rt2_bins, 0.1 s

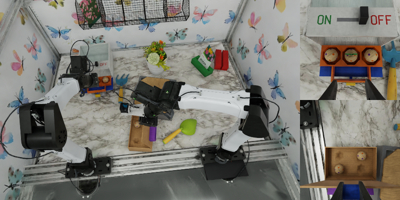R 135 44 180, 7 42 -91, 99 -16 0, 24. L 400 286 138, 60 2 -80, 3 -100 -1, 44. Camera -170 22 860, 51 -3 -86, -9 -100 -3

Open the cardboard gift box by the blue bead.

0 127 122 129 130 128 128 198 128 128 128 128 128 128 134
